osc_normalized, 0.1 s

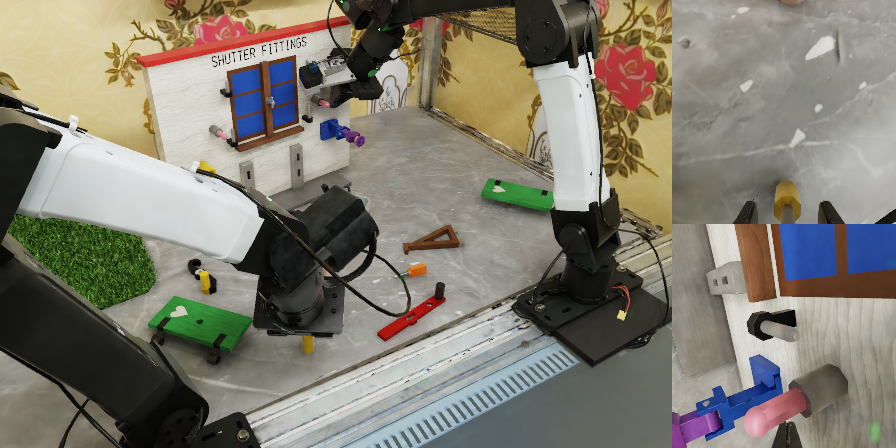R 489 -157 170, 52 25 -82, 84 3 54, 0. L 103 92 52, 42 -27 -87, -53 -85 1, 34. Camera -355 291 545, 73 -39 -56, -47 -88 0

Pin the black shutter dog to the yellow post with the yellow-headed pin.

[0.000, 0.000, 0.000, 0.000, 0.000, 0.000, 1.00, 0.004, -0.006, 0.015, -0.009, -0.010, 0.006, 0.29]
